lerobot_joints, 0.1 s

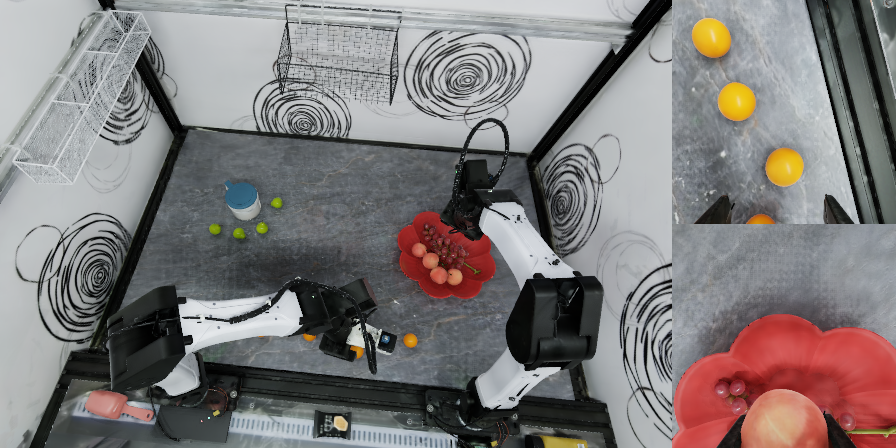R joints 8 105 81 -45 12 36, 419 -284 120, 36 -17 -92, -51 -86 -4, 38. L joints -65 94 60 -34 16 37, 112 -40 83, -11 -42 -90, -97 26 0, 54. Camera -38 4 896, 48 3 -88, 9 -100 2
{"right_j1.pos": 7.8, "right_j2.pos": 104.8, "right_j3.pos": 80.6, "right_j4.pos": -45.3, "right_j5.pos": 12.5, "right_j6.pos": 36.4, "right_grip.pos": 42, "left_j1.pos": -64.6, "left_j2.pos": 94.4, "left_j3.pos": 59.6, "left_j4.pos": -34.2, "left_j5.pos": 16.2, "left_j6.pos": 37.2, "left_grip.pos": 59}

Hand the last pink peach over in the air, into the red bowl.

{"right_j1.pos": 5.9, "right_j2.pos": 106.7, "right_j3.pos": 79.0, "right_j4.pos": -43.4, "right_j5.pos": 14.4, "right_j6.pos": 33.6, "right_grip.pos": 24, "left_j1.pos": -64.5, "left_j2.pos": 95.6, "left_j3.pos": 58.2, "left_j4.pos": -33.0, "left_j5.pos": 16.0, "left_j6.pos": 37.4, "left_grip.pos": 58}
